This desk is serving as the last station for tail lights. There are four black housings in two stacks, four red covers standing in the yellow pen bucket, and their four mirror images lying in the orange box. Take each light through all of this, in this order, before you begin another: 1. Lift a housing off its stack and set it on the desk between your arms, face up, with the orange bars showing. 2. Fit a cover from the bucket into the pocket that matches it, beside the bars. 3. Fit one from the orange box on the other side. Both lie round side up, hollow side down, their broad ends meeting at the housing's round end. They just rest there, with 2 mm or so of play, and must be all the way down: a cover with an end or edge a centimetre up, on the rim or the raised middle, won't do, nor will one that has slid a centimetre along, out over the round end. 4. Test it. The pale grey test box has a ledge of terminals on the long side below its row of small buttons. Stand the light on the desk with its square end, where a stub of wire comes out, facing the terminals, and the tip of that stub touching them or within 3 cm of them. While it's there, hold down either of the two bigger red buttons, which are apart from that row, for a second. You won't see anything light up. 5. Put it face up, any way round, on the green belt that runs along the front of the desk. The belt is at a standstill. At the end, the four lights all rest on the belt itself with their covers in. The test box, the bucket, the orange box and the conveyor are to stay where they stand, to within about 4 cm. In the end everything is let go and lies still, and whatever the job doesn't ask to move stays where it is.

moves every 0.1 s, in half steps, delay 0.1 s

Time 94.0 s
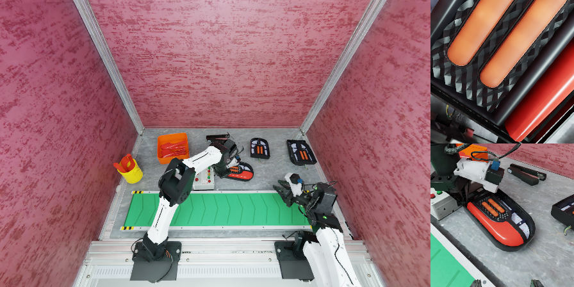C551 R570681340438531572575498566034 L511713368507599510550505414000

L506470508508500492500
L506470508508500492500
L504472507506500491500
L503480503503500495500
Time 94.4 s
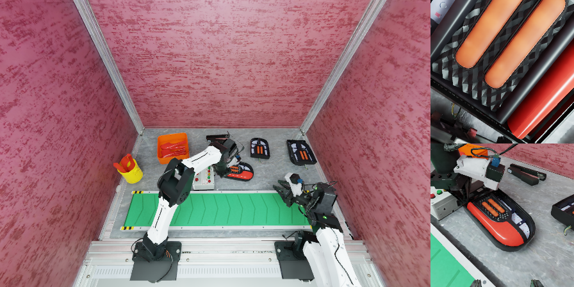C551 R570681340438531572575498566034 L512711369509599513550506414000

L499494498
L497504495
L497508495
L497506495
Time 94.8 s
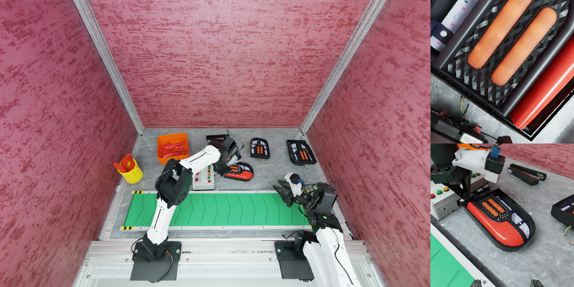C551 R570681340438531572575498566034 L512709369512598514550507414000

L497506495
L497506497
L497504497
L497504497
L499504498
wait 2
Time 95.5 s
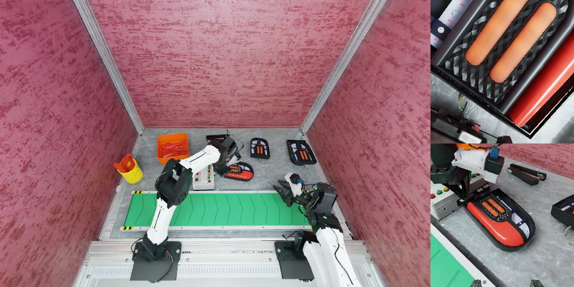C551 R570681340438531572575498566034 L512709369511598514551506414000

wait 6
L504504499
L507504497
L509504498
L509504498
L510504500
L512504501
L514502501
L516500502
L516498502
L514498503
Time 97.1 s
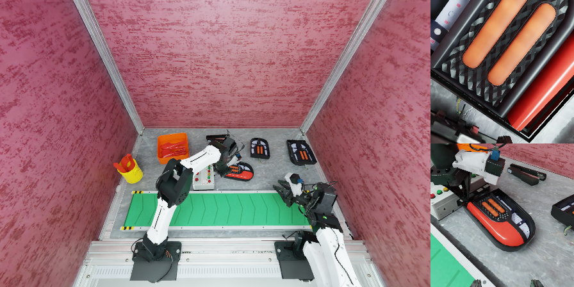C551 R570681340438531572575498566034 L513709369511599513550506414000

L512498503
L512500503
L510500502
L506500501
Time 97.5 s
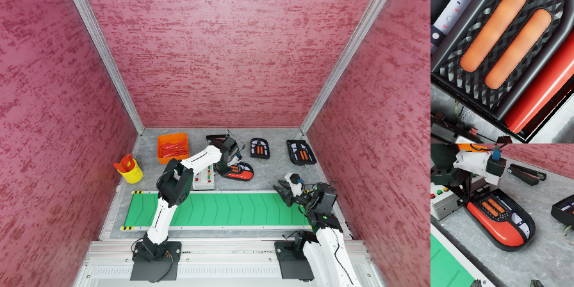C551 R570681340438531572575498566034 L514709369511599513550506414000

hold
hold
L493488503
L487478503
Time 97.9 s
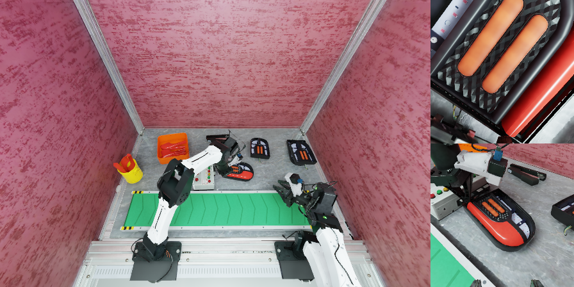C551 R570681340438531572575498566034 L514709369511598513551506414000

L484442498
L481412494
L482396490
L479392485
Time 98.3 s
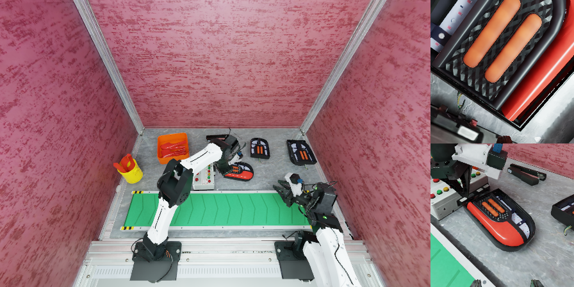C551 R570681340438531572575498566034 L514704369511599512551505414000

L479416485
L480440487
L482464490
L487472495
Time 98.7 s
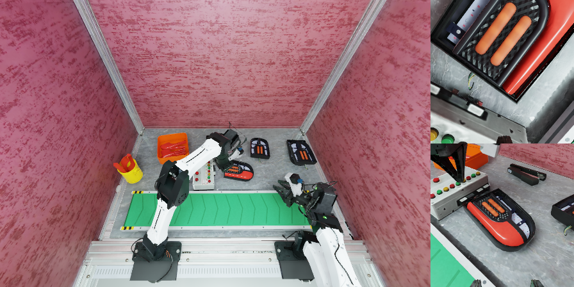C551 R570681340438531572575498566034 L513695368511599512551505414000

L490472498
L492472500505502497500
L493472503505500497500
L493478503505500497500
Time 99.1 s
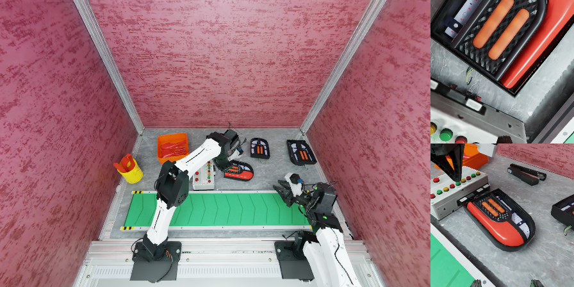C551 R570681340438531572575498566034 L512694367510599512551505414000

L495488503
hold
L498506500
L500508500
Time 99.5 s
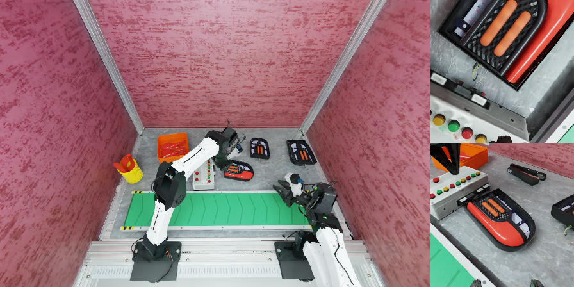C551 R570681340438531572575498566034 L512691367512598514551506414000

L500506498
L499506498
L500506500
L500506498
L500506498
L500506500
L500506500
L500506498
L500506500
L500506500
L500506500
L500506500
L500506500
L477500509502490499534
L454496520505480495534
L418488536511464488523
L395462554521452482500
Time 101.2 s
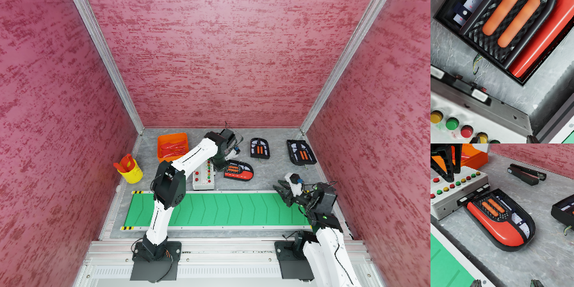C551 R570681340438531572575498566034 L505696368508599511556505417034

L386442566530444476500
L389438573536440476500
L389450571536440476500
L389460571534440477500
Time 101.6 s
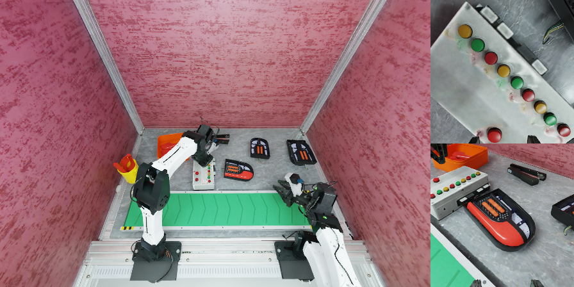C551 R570681340438531572575498566034 L483691376511596525579507439034

L388460575534440477500
L388456576536440480500
L386452576538442480500
L384448574537444482500
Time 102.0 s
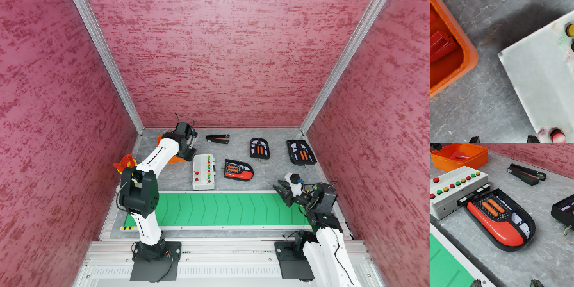C551 R570681340438531572575498566034 L465690384508593537593506463034

L387448572537448484500
L387446570537450484500
L408450559534460487500
L425454550529468490500
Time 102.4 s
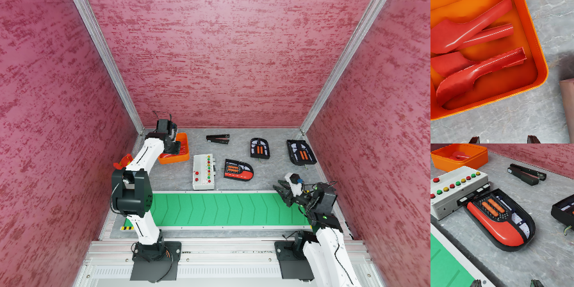C551 R570681340438531572575498566034 L445687393501587549600504491034

L461462536524480493500
L486466525517490496500
L499470520515494497500
L502474517513496497500
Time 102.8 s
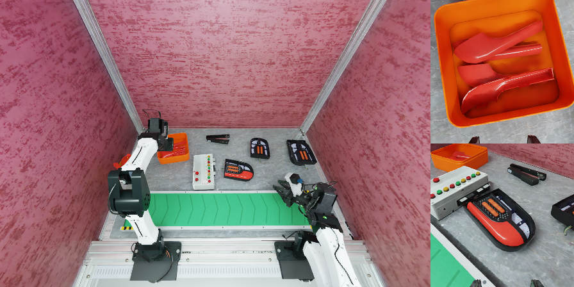C551 R570681340438531572575498566034 L437685396498584554600502501034

L502474517513496497500
L502474517513498497500
L501476513511498498500
L502480509509498498500
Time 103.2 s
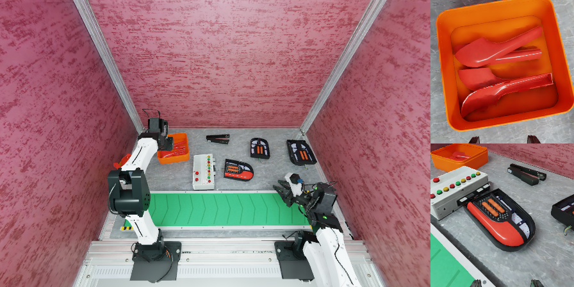C551 R570681340438531572575498566034 L437684397498583556600501502034

L501482504506500499500
L501484502
L500488500
L500494500
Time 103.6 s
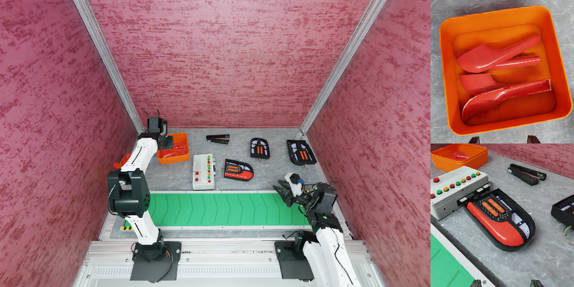C551 R570681340438531572575498566034 L437682398498581558600500503034

hold
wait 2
L505508515497514503494
L509516531497528505494
L516532555494550509500
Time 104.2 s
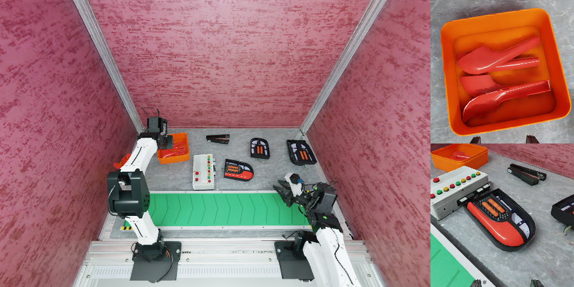C551 R570681340438531572575498566034 L438680400499580560600501499029

L519560568489566512500
L522588571489582514500
L527598568491592514500
L529600562497598512500
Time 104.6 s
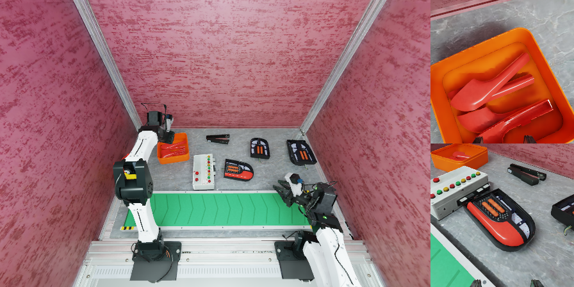C551 R570681340438531572575498566034 L439685411511580558596507473029

L531596561504602509500
L528594546509596506500
L529592535512590503500
L526584519510578500500
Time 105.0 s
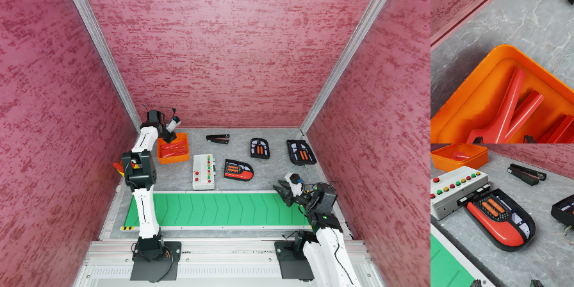C551 R570681340438531572575498566034 L441696423530579553574515435029

L524574512511566498500
L521556499505546497500
L519542490499530494500
L515534487496518493500
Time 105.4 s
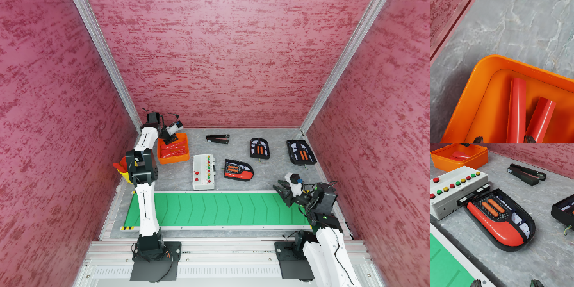C551 R570681340438531572575498566034 L442703427542577549553522419029

L511532488494512492500
L509534488491508494500
L507536487489506493500
L507534489489504493500
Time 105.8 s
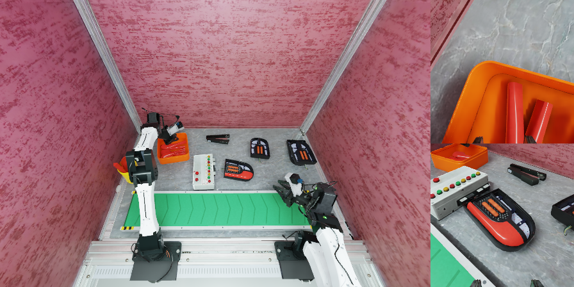C551 R570681340438531572575498566034 L443703427545576547549523416029

L504526491493502496500
L501512494
hold
hold
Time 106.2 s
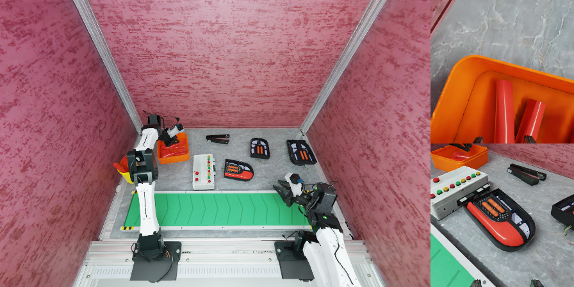C551 R570681340438531572575498566034 L444707426547577544549519415029

hold
L506518508498500500500
L517536516497500497500
L525550524
L530558530
L534548531
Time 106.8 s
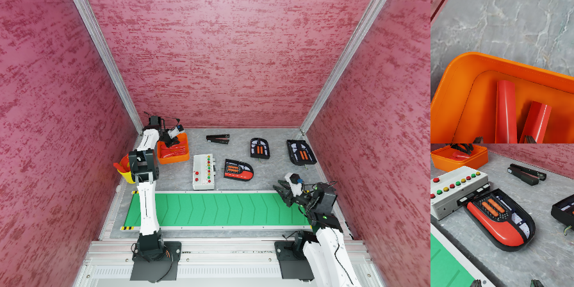C551 R570681340438531572575498566034 L444712427548577542549517414029

L537534533
L532522532
L526518531
L515514522
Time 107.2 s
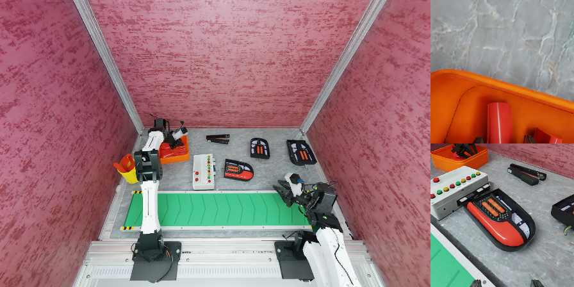C551 R570681340438531572575498566034 L449719431549577541548516414029

L509508516
L506506510
L506506510
L506504510
L506506510
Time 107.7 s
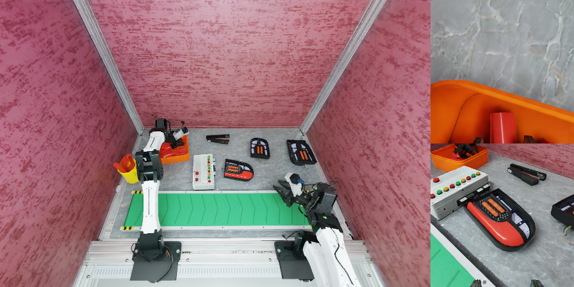C551 R570681340438531572575498566034 L449720431549576542548516414029

L506504508
L504504507500498502472
L501502504500498502472
L498502501500500502483
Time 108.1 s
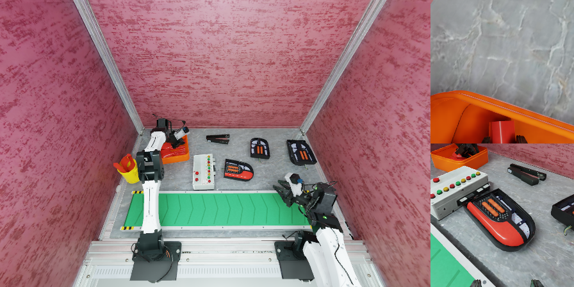C551 R570681340438531572575498566034 L451720433548576543549517414018

L497500497498500501483
L497500497498500501483
L497486497
L497472495
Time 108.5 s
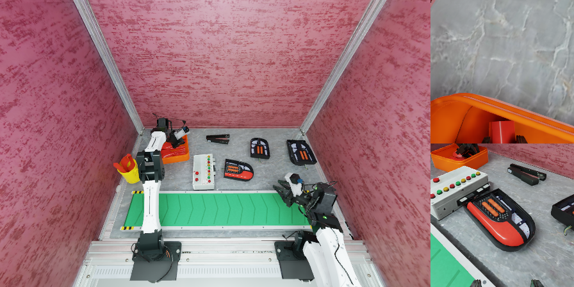C551 R570681340438531572575498566034 L450720433548577543549517415018

L499452496506500499490
L499438496512500501490
L497416493522500501490
L497374503537500500490
